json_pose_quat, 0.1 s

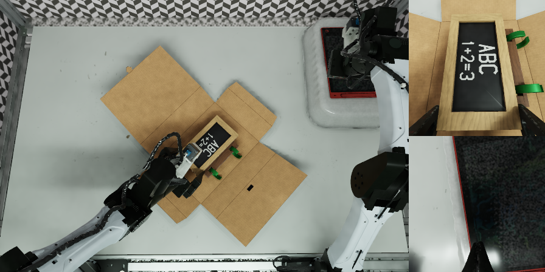R 530 -365 109, 33 -3 -94, -11 -99 0, 0. L 284 39 52, 53 -52 -67, -71 -71 -1, 84. Camera 155 7 851, 25 -1 -97, -1 -100 1
{"right": {"position": [0.530, -0.365, 0.109], "rotation": [0.008, 0.985, -0.053, 0.167], "gripper": 0.000}, "left": {"position": [0.284, 0.039, 0.052], "rotation": [0.152, 0.844, -0.352, 0.376], "gripper": 0.084}}

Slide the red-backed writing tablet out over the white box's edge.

{"right": {"position": [0.531, -0.364, 0.112], "rotation": [0.007, 0.984, -0.052, 0.171]}, "left": {"gripper": 0.092}}
